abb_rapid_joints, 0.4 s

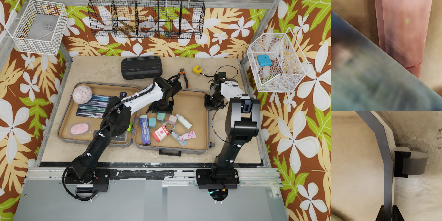R joints -3 107 73 -52 -9 3, 354 -294 52, 7 15 -99, -8 -98 -15, 9. L joints -46 142 126 -73 0 -41, 333 -45 31, 0 0 -100, -9 -100 0, 55. Camera -150 -43 958, 47 -2 -88, 0 -100 2
T_ROB_R: MoveAbsJ [-2.8,107.1,73.4,-51.8,-9.2,3.0], vmax, fine, tool0;
T_ROB_R: g_MoveTo 9.1;
T_ROB_L: MoveAbsJ [-46.4,142.4,126.0,-72.7,-0.1,-41.3], vmax, fine, tool0;
T_ROB_L: g_MoveTo 55.2;

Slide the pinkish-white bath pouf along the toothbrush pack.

T_ROB_R: g_MoveTo 4.6;
T_ROB_L: MoveAbsJ [-45.5,141.7,136.0,-84.1,-0.1,-40.4], vmax, fine, tool0;
T_ROB_L: g_MoveTo 55.7;
